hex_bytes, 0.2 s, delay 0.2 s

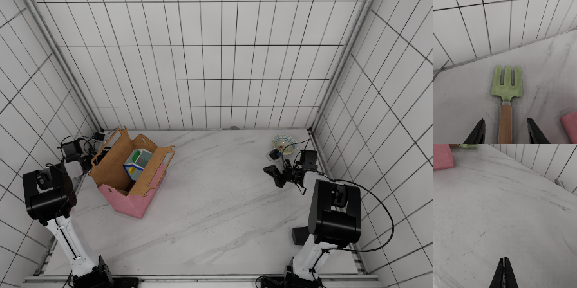R 201 791 540, -68 50 54, 61 -3 79, 0. L -478 803 658, 38 45 81, 91 -3 -41, 45. Camera 898, -1 75 66, 100 1 0

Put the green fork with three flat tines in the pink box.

800800800800800800FFF7C181B81D7D1828813808
